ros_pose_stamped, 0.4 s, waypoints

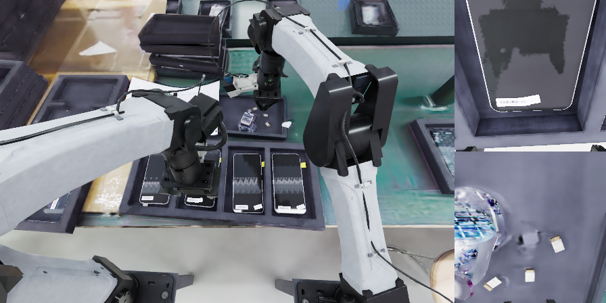R 478 -72 60, 5 1 -100, 100 -4 5, 24. L 203 94 69, -16 -4 -99, -5 -100 5, 74. Camera 50 2 551, 48 4 -88, 4 -100 -3
right_pose: {position: {x: 0.4781, y: -0.0720, z: 0.0603}, orientation: {x: 0.719, y: 0.695, z: 0.021, w: 0.012}}
right_gripper: {position: 0.0237}
left_pose: {position: {x: 0.2028, y: 0.0939, z: 0.0694}, orientation: {x: 0.996, y: -0.026, z: -0.079, w: 0.023}}
left_gripper: {position: 0.0745}

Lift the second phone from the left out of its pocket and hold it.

right_pose: {position: {x: 0.4763, y: -0.0793, z: 0.0313}, orientation: {x: 0.729, y: 0.684, z: -0.006, w: -0.002}}
right_gripper: {position: 0.0240}
left_pose: {position: {x: 0.2053, y: 0.0932, z: 0.0456}, orientation: {x: 0.994, y: -0.021, z: -0.106, w: 0.006}}
left_gripper: {position: 0.0738}
